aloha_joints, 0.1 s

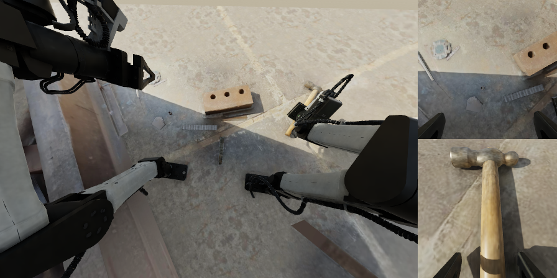R joints -17 97 29 26 8 8, 353 -368 18, 65 -36 -67, -49 -87 0, 59. L joints 12 72 89 -78 13 20, 271 249 300, 52 -11 -85, -20 -98 1, 94. Camera 57 1 565, 20 9 -98, 13 -99 -6
[0.216, 1.251, 1.559, -1.362, 0.224, 0.346, 1.00, -0.302, 1.701, 0.510, 0.450, 0.145, 0.140, 0.63]

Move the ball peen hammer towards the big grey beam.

[0.213, 1.250, 1.559, -1.368, 0.225, 0.339, 1.00, -0.296, 1.718, 0.498, 0.451, 0.158, 0.148, 0.63]
